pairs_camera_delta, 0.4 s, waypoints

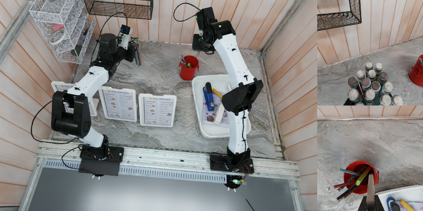R 202 -280 900, 3 -10 99, 99 11 -2, 10. L -116 -284 887, 47 -57 67, 87 45 -23, 31. Camera 921, 2 -46 -89

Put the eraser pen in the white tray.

R: position x=+1 y=+3 z=+3 rotation rx=-1.0 ry=+0.2 rz=-0.1 grip=-6 | L: position x=+0 y=+0 z=+0 rotation rx=-0.1 ry=+0.1 rz=+0.1 grip=-31
